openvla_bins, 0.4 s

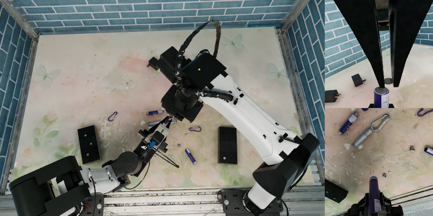R 37 21 662, -20 41 89, 82 57 -8, 7. L 16 40 691, 59 -78 22, 80 60 -1, 12. Camera 828, -2 -34 -94

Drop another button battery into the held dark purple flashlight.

128 127 127 129 128 129 0 128 128 128 128 128 128 0
